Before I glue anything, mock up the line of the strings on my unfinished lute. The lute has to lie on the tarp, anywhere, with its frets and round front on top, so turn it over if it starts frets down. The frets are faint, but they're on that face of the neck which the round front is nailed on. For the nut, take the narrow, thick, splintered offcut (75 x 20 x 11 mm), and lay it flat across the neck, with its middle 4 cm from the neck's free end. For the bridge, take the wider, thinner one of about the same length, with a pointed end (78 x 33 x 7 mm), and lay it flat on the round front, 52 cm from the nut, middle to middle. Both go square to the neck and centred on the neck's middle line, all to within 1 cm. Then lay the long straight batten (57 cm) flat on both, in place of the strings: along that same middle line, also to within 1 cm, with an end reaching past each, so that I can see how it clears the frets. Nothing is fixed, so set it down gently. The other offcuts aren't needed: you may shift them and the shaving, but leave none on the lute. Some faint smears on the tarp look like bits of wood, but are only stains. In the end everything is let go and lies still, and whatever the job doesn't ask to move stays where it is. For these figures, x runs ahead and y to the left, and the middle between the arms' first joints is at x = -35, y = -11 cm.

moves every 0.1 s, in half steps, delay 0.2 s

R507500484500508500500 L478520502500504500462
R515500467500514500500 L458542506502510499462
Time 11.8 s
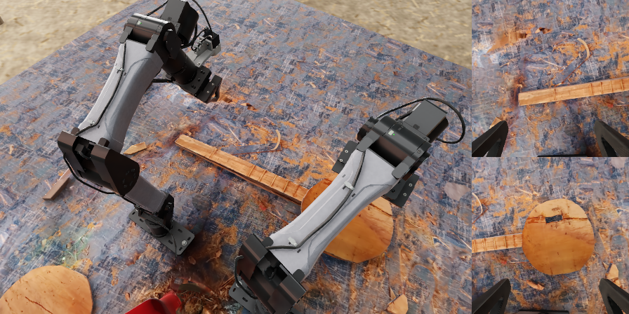C555 R571643336524590537581502442092 L480640400529588538580500440092

R519500454500520500500 L441556507503514497480
R512498461500516500500 L463530505508516494500
R508494460502516499500 L472520507514522491500
R506492454502518499500 L471526508515526490500
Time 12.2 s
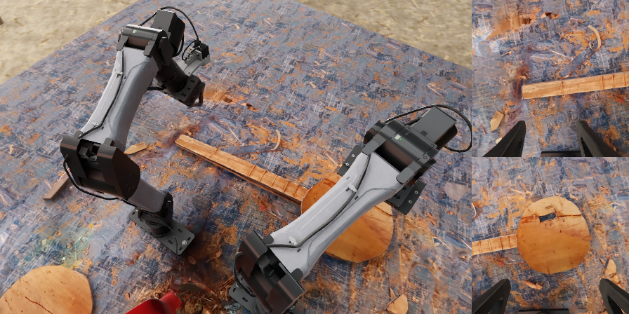C555 R575644331526590534576503436092 L470650400526590534581498441055

R510492443502522499500 L455542508512526493500
R503492456502516499500 L471526506512524493500
R500494459502516499500 L476524509514526491500
R500496456500516500500 L471530508514526491500
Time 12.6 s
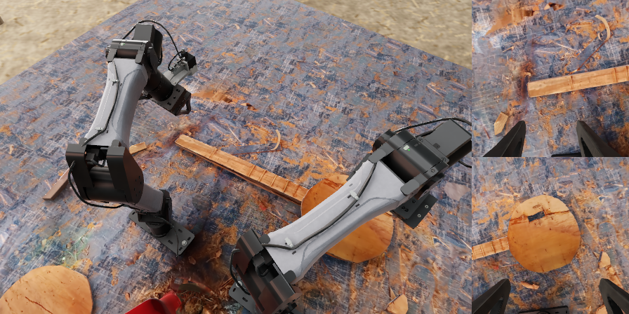C555 R578643324531590532569502427092 L462658401531589533576498435055

R504496445500522500500 L455544508512526493500
R500496456500516500500 L472530507511524494500
R499496457500516500500 L475530510512526493500
R500496456500516500500 L470538511511526491500
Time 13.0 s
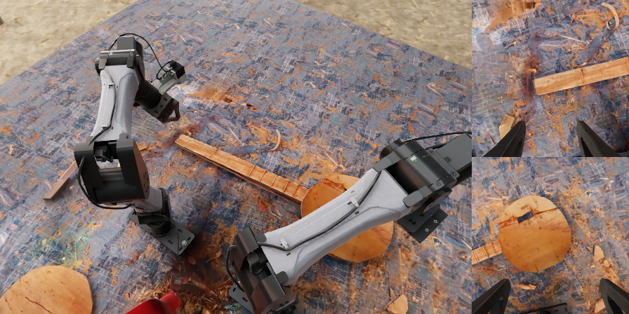C555 R581643318534590529562502421092 L454665402533588533573498432055

R504496445500520500500 L454554509507524489500
R497496458500516500500 L469540507506522492500
R496496460500514500500 L474538509508524491500
R497496458500514500500 L471540508509526492500
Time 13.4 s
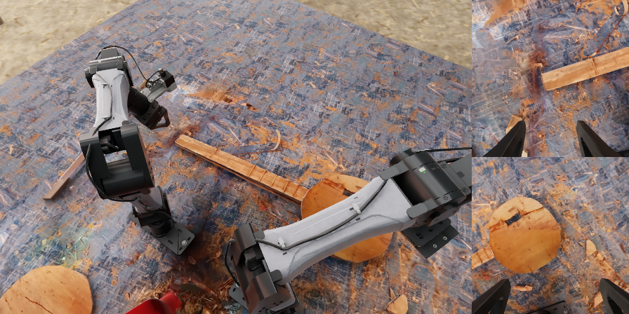C555 R584643312537590525553502415092 L446673403537587531568497427055

R504496448500520500500 L455552508508524491500
R498496460501514502500 L471542506505520491500
R499496464501514502500 L471540506508520491500
R500496462501514502500 L468540505508522491500
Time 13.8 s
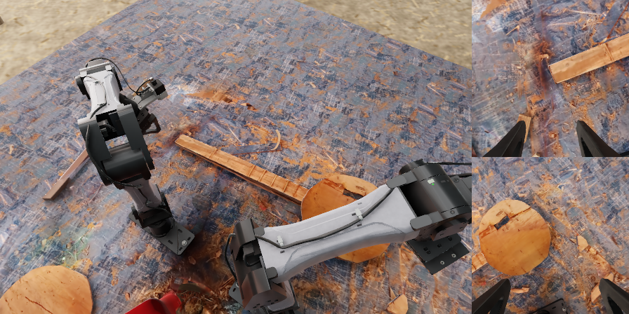C555 R586643305539589521544502410092 L438681405540587530562498422055

R505496455501518502500 L455552505507522489500
R502496467501512502500 L471542503504518489500
R505496468501512502500 L473540504507518489500
R509496464501514502500 L469540507510518490500
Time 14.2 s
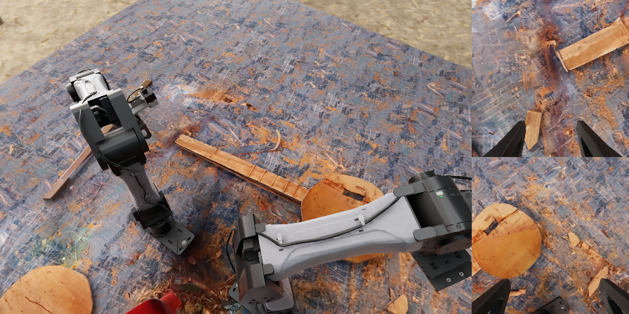C555 R588643298541589517535502406092 L430690406543586527556498418055

R513496459501518502500 L462546507507518489500
R510494468500514500500 L471534508507516489500
R510490474502512499500 L480524511509514492500
R511488476500510497500 L484516513511510494500
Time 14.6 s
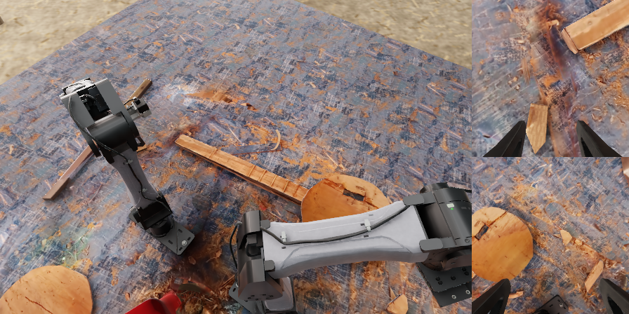C555 R590645292541590513526502404092 L424699405547585524551496414055

R513486474500512497500 L486516511509508492500
R511486478500510497500 L489516509505506491500
R510484481501508494500 L494512508505506491500
R509484482501508494500 L495506509505504491500
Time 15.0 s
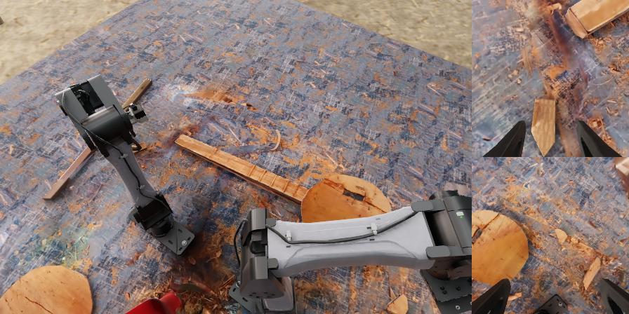C555 R591645289541591511522502402092 L421704406547585524547499412055

R509486485501508494500 L496502508505502491500
R510486487501506494500 L496502508504502492500
R513484487501506494500 L498502507502502490500
R513484487501508494500 L498502507502502490500
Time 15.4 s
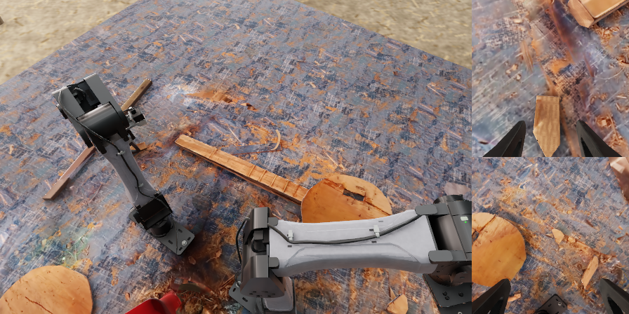C555 R591645287541591510518502402092 L419707406548585523545499411055

R512484490501506494500 L499498506502500490500
R509484492501504494500 L503492503502500490500
R509482492501504494500 L504488502502500490500
R509482495501504494500 L507488502502500490500
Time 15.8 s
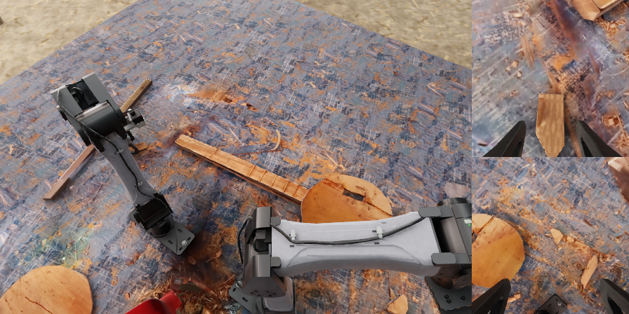C555 R591645286541591509517502402092 L418709407548585523544500410055

R507484497501504494500 L507488502502500490500
R507484497501504494500 L507488502501500489500
R505488496 L506490501500498490500
R505492496 L509492495497498490500
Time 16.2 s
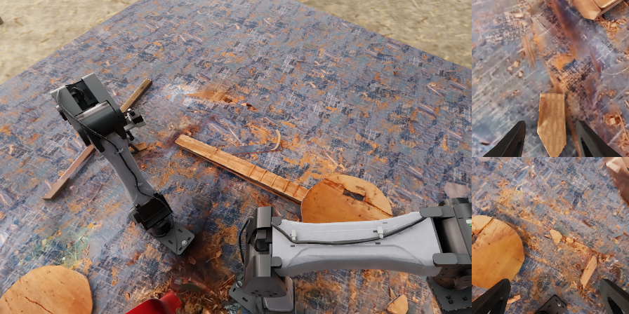C555 R592644286542590509517502401092 L418708408548584525544501410055

R502496499 L512496490495500491500
L512498490495500494500
L508498494
L505500496
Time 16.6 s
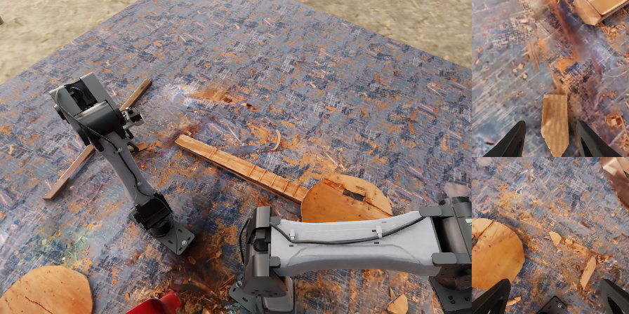C555 R592643285543590509515502401092 L418707408551582525544500410055

hold
hold
hold
L496510501503498500500
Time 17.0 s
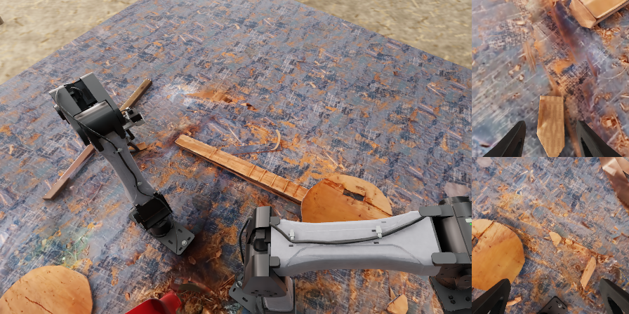C555 R592643285543590509515502401092 L419707407552582524544499410055

L494518502
L493524503
L491528502506498501500
L491530505507498502500
L491530505505498503500
L494532505505500503500
L494532505505500503500
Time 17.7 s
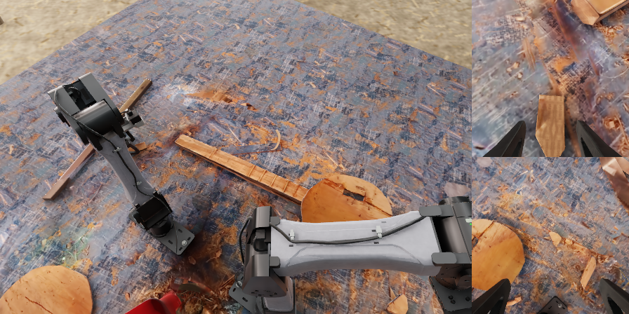C555 R592643285543590509515502401092 L418710407553581525545498411055

L495526504
L495520504505500503500
L495516504505500503500
L496516501
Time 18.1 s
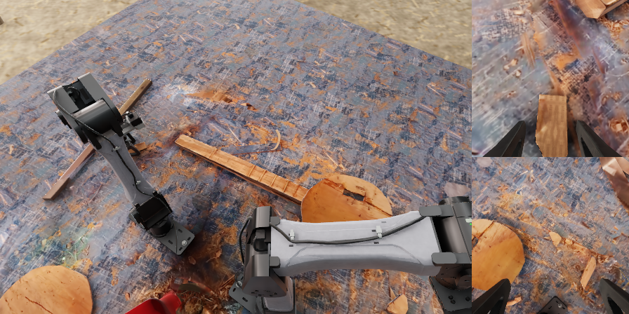C555 R592643285543590509515502401092 L418712407552581525545498411055

L496514501
L496514501
L496512501
L496512501
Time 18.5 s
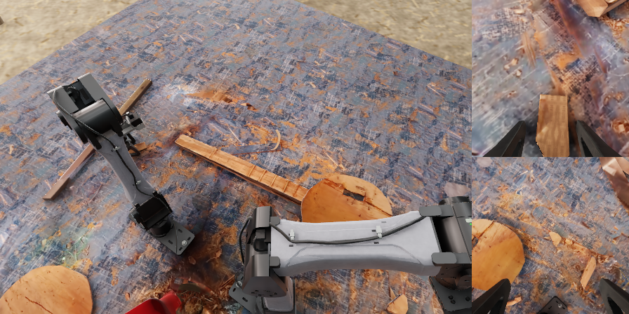C555 R592643285543590509515502401092 L418712408553581526546499411055

L497510500
L497510500
L496510498499502506500
L496510498498502507500
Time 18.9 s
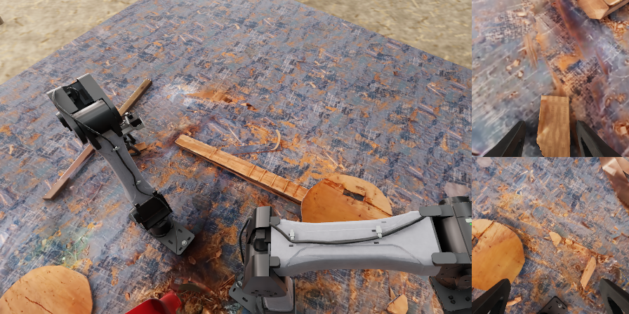C555 R592643285543590509515502401092 L418712408553580528546500411055

L494510499498502507500
L493510498498502507500
L493510498498502507500
L493510498498502507500
L492516496496504508500
L489520496496504511500
L489520496496504511500
L489518496496504511500
L489518496496504511500
L489518493495504509500
L488518494495504509500
L488518494496504511500
L489518496496504511500
L489518496496504511500
L489518496496504511500
L488518494496504511500
L488518494496504511500
L489518493495504509500
L491518495495504509500
L495508497498502504460
L498498501500500500460
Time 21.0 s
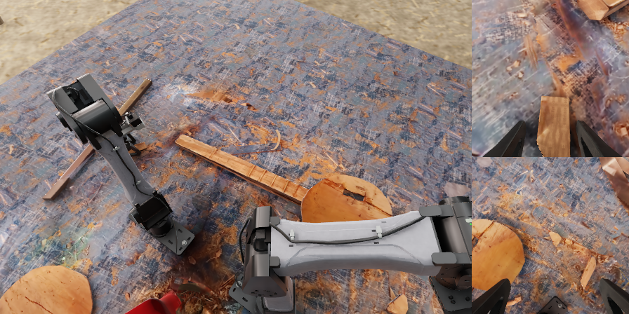C555 R592643285543590509515502401092 L419712408553580528546500411055

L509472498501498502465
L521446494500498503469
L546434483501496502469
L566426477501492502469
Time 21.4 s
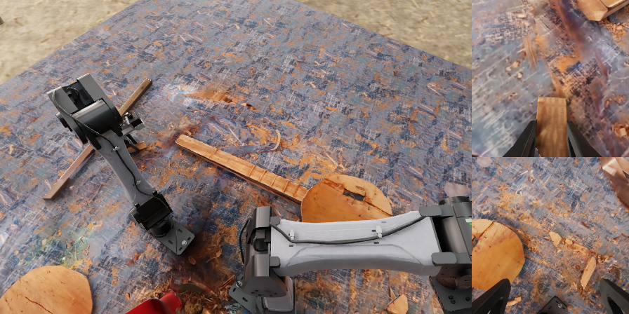C555 R592643285543590509515502401092 L419712407554580528546500411032

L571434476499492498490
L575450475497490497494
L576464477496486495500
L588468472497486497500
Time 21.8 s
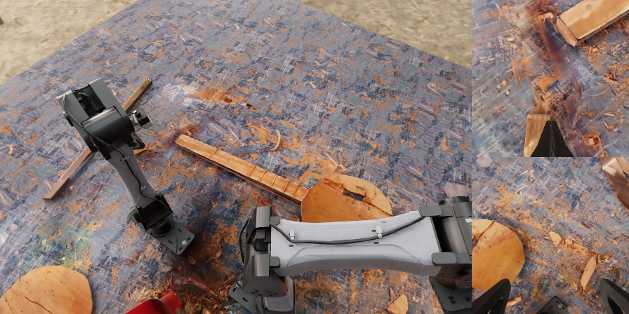C555 R592643285543590509515502401092 L428705403551581530548502412000

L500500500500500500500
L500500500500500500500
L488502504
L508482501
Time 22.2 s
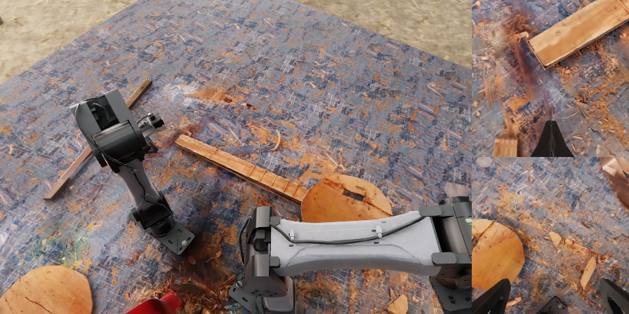C555 R592643285543590509515502401092 L435707399553581527550496413000

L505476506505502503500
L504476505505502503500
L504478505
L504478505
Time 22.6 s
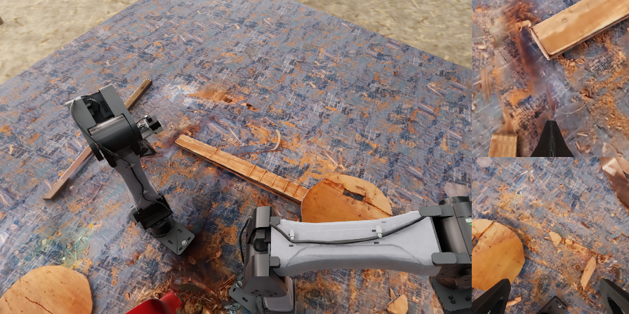C555 R592643285543590509515502401092 L435707399553581527550496413000

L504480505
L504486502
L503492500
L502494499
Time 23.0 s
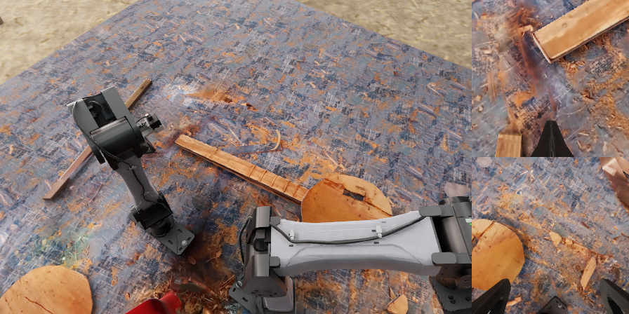C555 R592643285543590509515502401092 L436705400551581529549500413000

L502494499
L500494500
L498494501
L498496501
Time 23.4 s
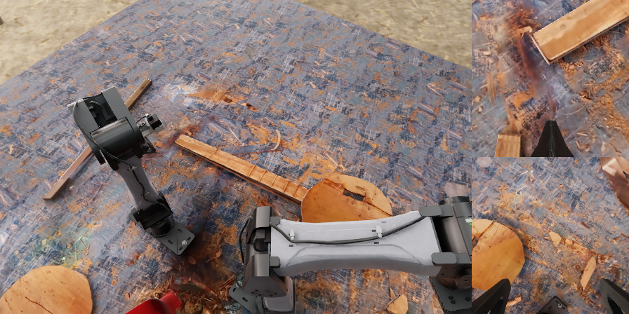C555 R592643285543590509515502401092 L436705399552581528549499413000

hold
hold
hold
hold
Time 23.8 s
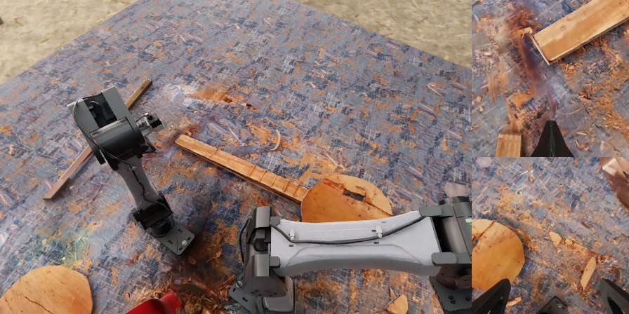C555 R592643285543590509515502401092 L436704399552581528549499413000

L476502509501500502540
L451504516501500502540
L438508519501500502539
L438518512497500500515
L453520502494502499508
L472518497494504499500
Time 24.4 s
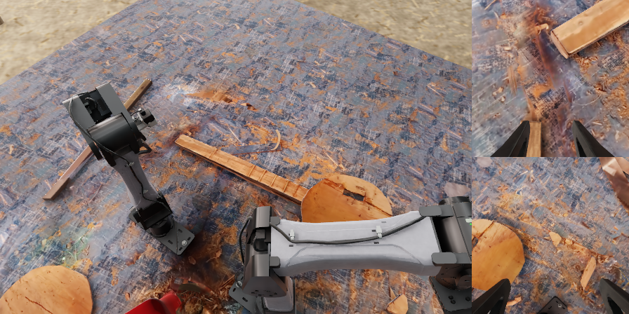C555 R592643285543590509515502401092 L428703404550581531550502414053

L478518495494504499500
L478520492494504499500
L475522495494502499500
L475522495
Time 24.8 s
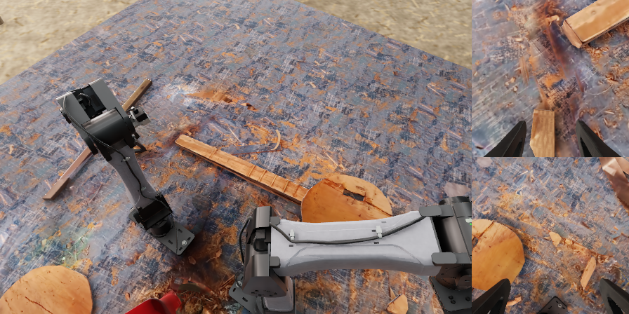C555 R592643285543590509515502401092 L424703405550581531550503413054

L477520493494502499500
L478520492494502499500
L477520493494502499500
L482522491494502499500
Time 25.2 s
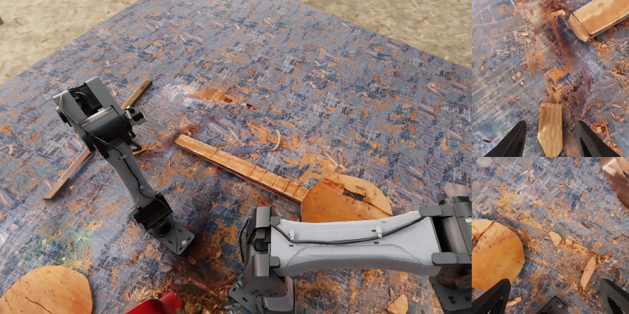C555 R592643285543590509515502401092 L421703406550581532550503413054

L490522490493502498500
L496522488493502498500
L496520488493502498500
L494520489493502498500
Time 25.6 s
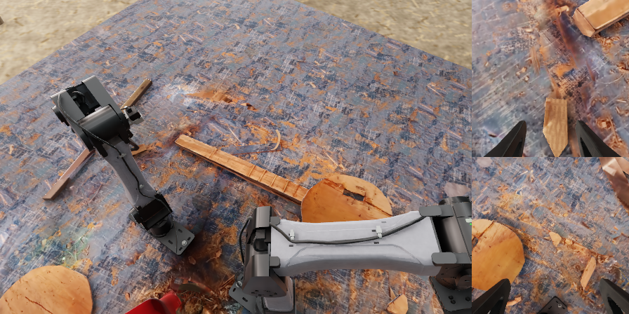C555 R592643285543590509515502401092 L419703407549581531549504413054

L494520489493502498500
L495518491
L498510491
L499504496
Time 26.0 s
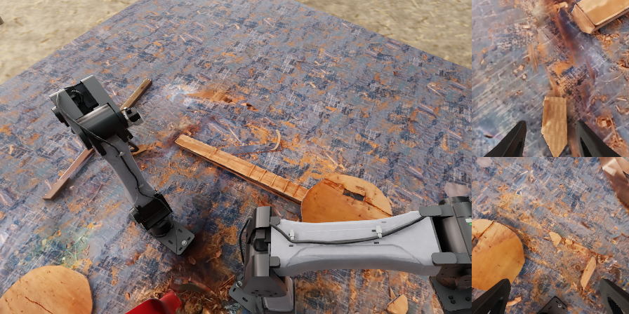C555 R592643285543590509515502401092 L419705406550581529549501413054

hold
hold
hold
L502510499
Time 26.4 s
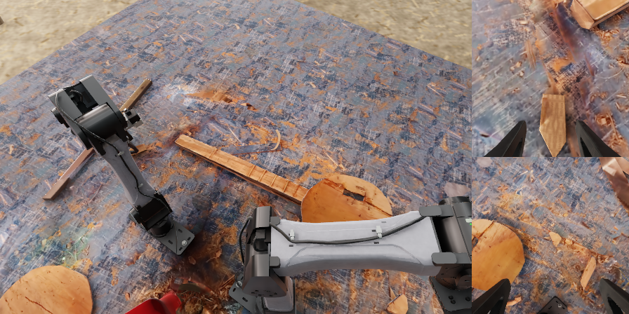C555 R592643285543590509515502401092 L418706405550582529548501413054

L502518496
L502522496
L502526496
L500528497
L498530501
L497530503
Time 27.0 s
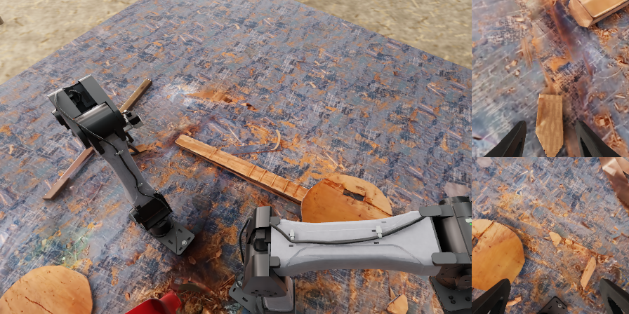C555 R592643285543590509515502401092 L419708404552581527549498413054

L498526504504500505500
L497520505504500505500
L497516505504500505500
L497514505
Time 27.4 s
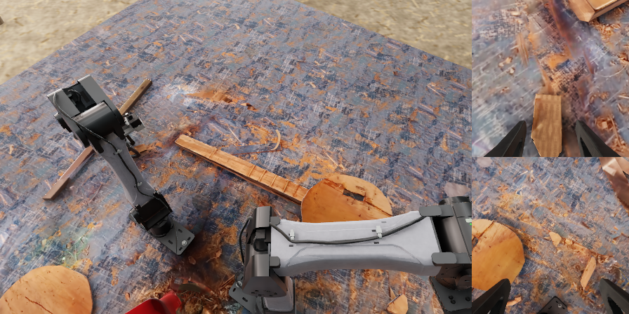C555 R592643285543590509515502401092 L419710404552581527549498413054

L498512504
L498512504
L500510503
L500506503
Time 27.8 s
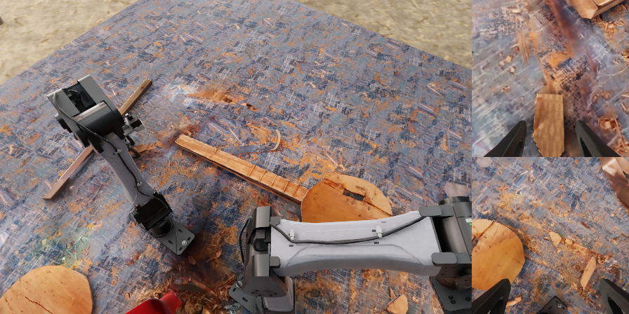C555 R592643285543590509515502401092 L419711404551582528549499413054

hold
hold
hold
hold
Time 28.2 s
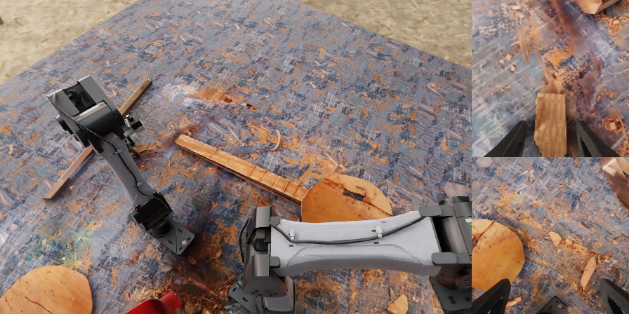C555 R592643285543590509515502401092 L418712405550582528548501413054

hold
L502498499500500500460
L502498499500500500460
L502498499500500500465
